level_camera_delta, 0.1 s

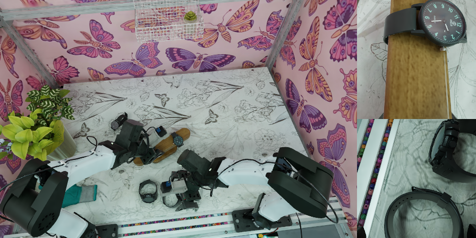R -30 825 186, -62 74 -27, -31 8 95, 92. L -97 793 365, 56 75 35, 53 0 -85, 49. Camera 865, -2 84 54, 100 2 0

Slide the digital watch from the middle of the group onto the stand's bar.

R493512502500502501501 L500500500500500500496
